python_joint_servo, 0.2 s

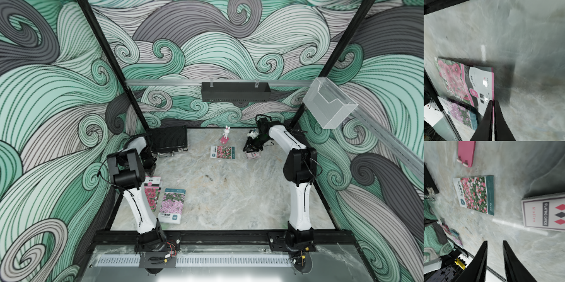R joints 7 133 119 -70 -30 13, 454 -155 96, 1 50 -87, -6 -87 -50, 22. L joints 17 124 96 -81 -7 -75, 315 417 44, -36 3 -93, 93 0 -36, 1. Camera -55 60 795, 64 0 -77, 0 -100 0
right.servo_j([0.128, 2.323, 2.071, -1.228, -0.526, 0.234])
right.gripper.move(0.022)
left.servo_j([0.289, 2.170, 1.672, -1.418, -0.126, -1.312])
left.gripper.move(0.001)

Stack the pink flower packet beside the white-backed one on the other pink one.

left.servo_j([0.291, 2.200, 1.653, -1.434, -0.114, -1.315])
left.gripper.move(0.000)
